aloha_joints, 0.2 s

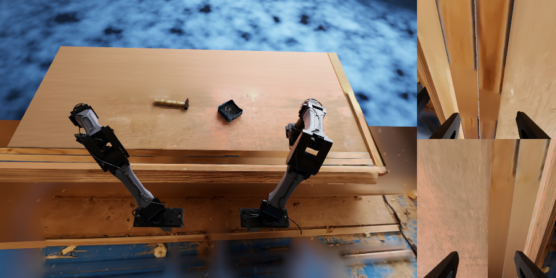R joints -24 112 91 -69 1 65, 337 -380 96, 0 1 -100, -100 0 0, 62. L joints 41 125 106 -74 3 -50, 314 493 74, -2 -7 -100, 100 2 -2, 63. Camera -181 41 1003, 50 -2 -86, 0 -100 3
[0.714, 2.183, 1.846, -1.284, 0.054, -0.881, 0.68, -0.421, 1.955, 1.596, -1.205, 0.011, 1.140, 0.68]

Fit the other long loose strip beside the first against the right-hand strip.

[0.711, 2.141, 1.862, -1.286, -0.005, -0.781, 0.68, -0.421, 1.955, 1.596, -1.205, 0.011, 1.140, 0.68]
